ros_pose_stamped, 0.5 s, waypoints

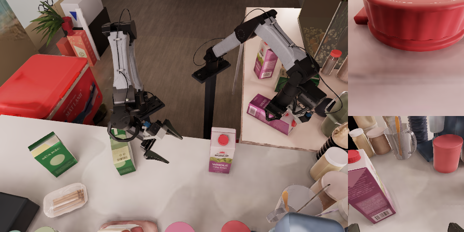R 339 -280 169, 86 40 -32, 35 -92 -21, 87. L 404 189 43, -17 -3 -98, 17 -99 0, 86. Camera 667 -466 781, -54 34 -77, 61 79 -8
right_pose: {position: {x: 0.3388, y: -0.2803, z: 0.1693}, orientation: {x: -0.809, y: -0.088, z: -0.550, w: 0.187}}
right_gripper: {position: 0.0869}
left_pose: {position: {x: 0.4035, y: 0.1891, z: 0.0428}, orientation: {x: 0.993, y: 0.083, z: -0.088, w: 0.006}}
left_gripper: {position: 0.0858}

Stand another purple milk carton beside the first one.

right_pose: {position: {x: 0.3128, y: -0.3342, z: 0.1708}, orientation: {x: -0.852, y: 0.037, z: -0.496, w: 0.162}}
right_gripper: {position: 0.0857}
left_pose: {position: {x: 0.4035, y: 0.1889, z: 0.0449}, orientation: {x: 0.993, y: 0.083, z: -0.085, w: 0.007}}
left_gripper: {position: 0.0306}
